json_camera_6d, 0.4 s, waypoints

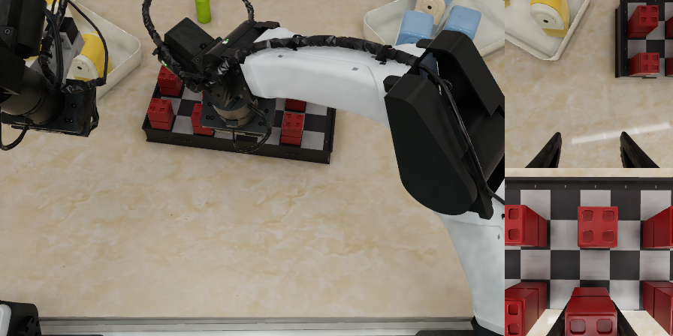R -14 -75 794, 7 11 99, 99 13 -9, 31. L -252 -72 710, 9 11 99, 99 12 -10, 56. Camera 713, -1 -52 -85
{"right": {"position": [-0.014, -0.075, 0.794], "rotation": [0.135, -0.986, 0.099, 0.988, 0.126, -0.086], "gripper": 0.031}, "left": {"position": [-0.252, -0.072, 0.710], "rotation": [0.130, -0.987, 0.097, 0.988, 0.120, -0.098], "gripper": 0.056}}

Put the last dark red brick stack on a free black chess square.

{"right": {"position": [-0.009, -0.064, 0.809], "rotation": [0.137, -0.985, 0.106, 0.987, 0.127, -0.100], "gripper": 0.026}, "left": {"position": [-0.252, -0.072, 0.710], "rotation": [0.130, -0.987, 0.097, 0.988, 0.120, -0.098], "gripper": 0.056}}
